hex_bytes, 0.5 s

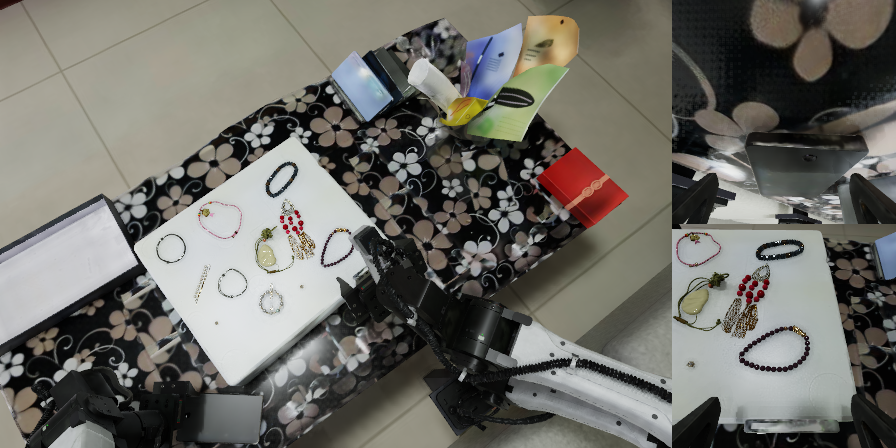R 53 688 177, -48 63 61, 78 -1 63, 94. L -242 805 -76, 33 94 -3, -1 3 100, 94. Camera 837, 1 94 34, 100 -1 0

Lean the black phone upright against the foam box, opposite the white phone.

8128048387FD48E7FF00082480288780B7FE805000
